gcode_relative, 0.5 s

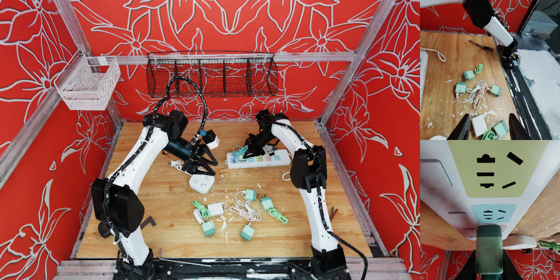R 468 -94 69, -5 55 -83, -100 -6 2, 27. L 250 60 292, -28 -83 -49, -96 20 22, 44. Camera -134 63 880, 65 1 -76, -1 -100 -1

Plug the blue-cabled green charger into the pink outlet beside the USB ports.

T1 G91 G1 X0.3 Y-0.3 Z-10.1 A0.0 B0.0 C0.0 S0.0
T2 G91 G1 X0.0 Y0.0 Z0.0 A0.0 B0.0 C0.0 S44.4
